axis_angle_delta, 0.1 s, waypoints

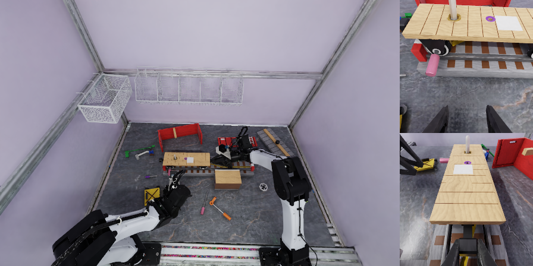R 414 -23 74, -2 92 -38, 100 2 0, 20. L 279 160 69, 83 1 -56, 4 -100 4, 41. Camera -51 50 859, 64 1 -77, 3 -100 1

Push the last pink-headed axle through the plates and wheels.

right position: 0.0 0.0 -0.1; rotation: -0.84 0.37 -0.40 0.3; gripper: 0.0
left position: 2.1 5.1 -0.7; rotation: 0.77 -0.08 -0.63 3.4; gripper: 0.0
